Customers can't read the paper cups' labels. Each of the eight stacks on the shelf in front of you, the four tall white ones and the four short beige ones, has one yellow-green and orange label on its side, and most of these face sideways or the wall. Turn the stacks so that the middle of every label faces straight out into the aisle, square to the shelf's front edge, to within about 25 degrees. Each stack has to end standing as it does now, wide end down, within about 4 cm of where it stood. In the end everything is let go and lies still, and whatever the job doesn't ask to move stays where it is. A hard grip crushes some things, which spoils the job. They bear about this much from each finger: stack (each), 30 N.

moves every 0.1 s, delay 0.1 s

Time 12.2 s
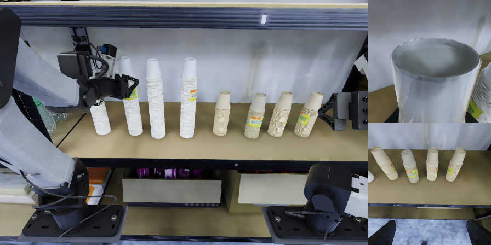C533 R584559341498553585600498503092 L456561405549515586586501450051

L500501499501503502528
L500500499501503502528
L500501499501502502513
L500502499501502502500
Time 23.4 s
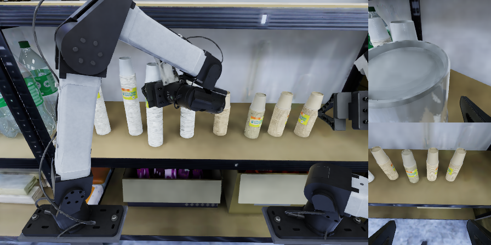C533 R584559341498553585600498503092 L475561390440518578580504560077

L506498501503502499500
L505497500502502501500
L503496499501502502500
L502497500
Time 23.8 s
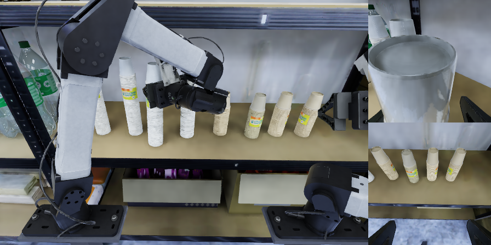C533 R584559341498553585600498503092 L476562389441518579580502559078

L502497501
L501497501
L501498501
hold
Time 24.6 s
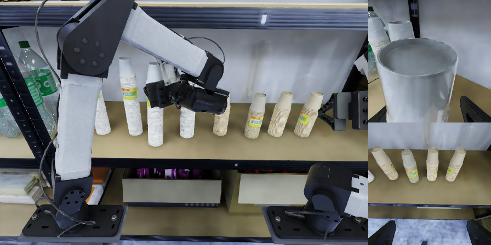C533 R584559341498553585600498503092 L477561390442516580581501559078

L505500503500503500500
L503499502498505503500
L499497500497506505500
L495493497495507508500
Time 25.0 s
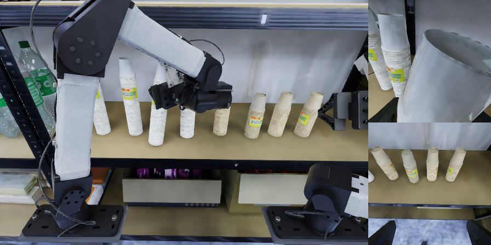C533 R584559341498553585600498503092 L481562393448516584583489554078

L493493496494508511500
L491495495493508514500
L490497494491508516500
L491500495491509517500
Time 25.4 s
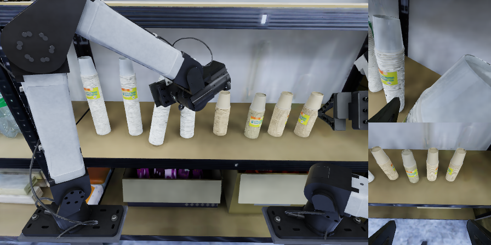C533 R584559341498553585600498503092 L480559393454514588587486548078

L493502496492510514500
L494504496491513516500
L496506497491516515500
L499508498491521516500
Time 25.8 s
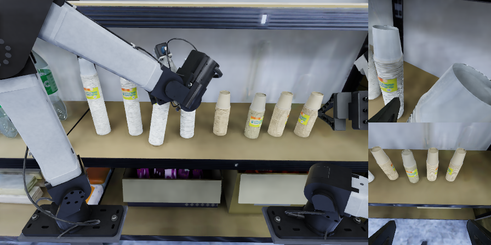C533 R584559341498553585600498503092 L480557392462511592591486539078

L502510500492525516500
L504512500492528516500
L505515500493530516500
L509514499495532512500
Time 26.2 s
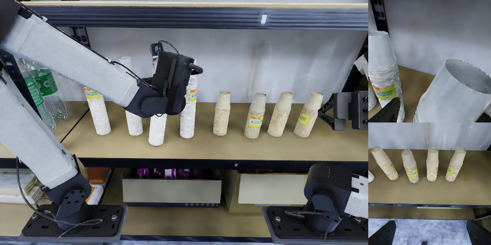C533 R584559341498553585600498503092 L479557391482512598598495519078

L512513498497533509500
L515512497497534507500
L517511496498535506500
L519509494499536504500
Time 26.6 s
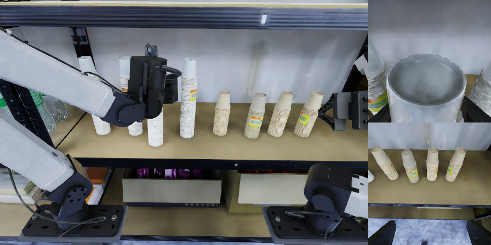C533 R584559341498553585600498503092 L478559392506513599600501494078

L521509492499537504500
L521508490499537503500
L521507488500537503500
L521509485499537503500
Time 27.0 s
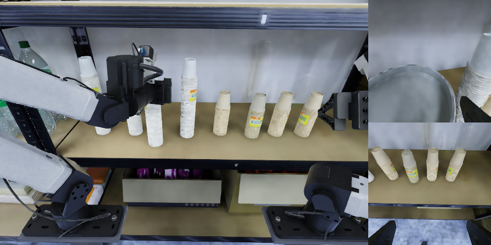C533 R584559341498553585600498503092 L480558393533513594594503467078

L521510483499537503500
L520509482499537502500
L518508480500537502500
L517509479499537502500
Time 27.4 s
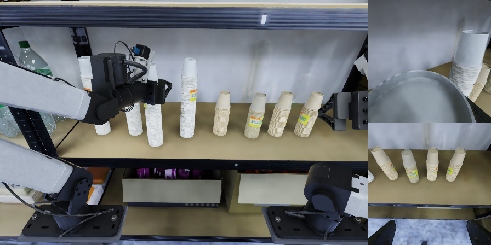C533 R584559341498553585600498503092 L481559393556513582582504443078

L517508479499537502500
L516505480500537501495
L515498481501536500495
L510499486501531500494
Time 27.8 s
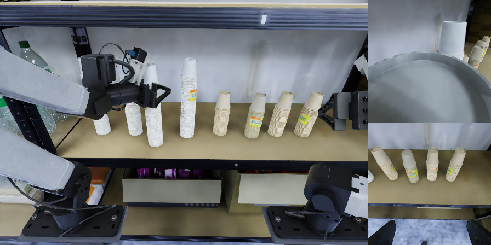C533 R584559341498553585600498503092 L484561392578516560561504421072

L505498491500526500494
L503498492500519500494
L504498490500513499494
L504498489500509499494
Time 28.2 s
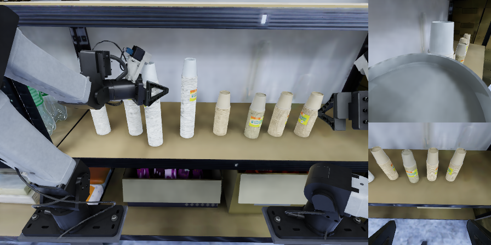C533 R584559341498553585600498503092 L484561391585516549549504413064

L502499492500507499494
L502499494500505499494
L501499495500505499494
L501499496499504499494
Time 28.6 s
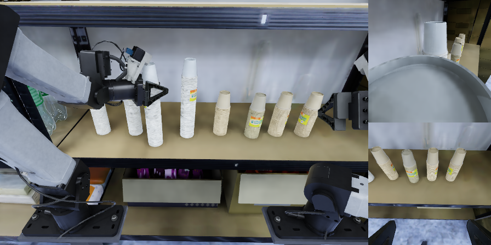C533 R584559341498553585600498503092 L485561390587516546546504411055

L501499497500503499494
L501498499500501499494
L500499500500500500495
hold
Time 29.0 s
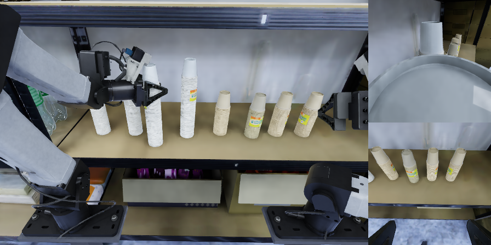C533 R584559341498553585600498503092 L485561389588515544544503410049

hold
hold
L498497504499495500507
L496496507498490500500
L493493510499482499500
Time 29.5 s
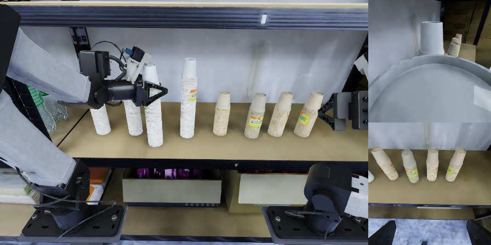C533 R584559341498553585600498503092 L484561390587516546546503411049

L491490512500476499500
L490493510499473498500
L487500509498470498500
L485507510497469498500
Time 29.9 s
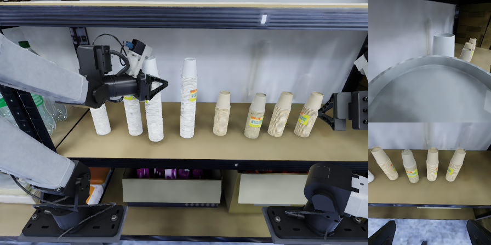C533 R584559341498553585600498503092 L484556392577514563563506422048

L482509511497468498500
L480509511497467498500
L479507510497467497500
L477506509498467497500
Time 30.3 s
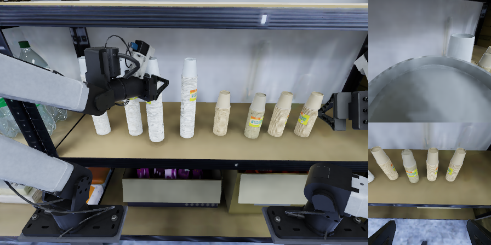C533 R584559341498553585600498503092 L482556394559514580580505440048

L476507508498467497500
L475507507498467497500
L474506507499467497500
L474506507499467497500
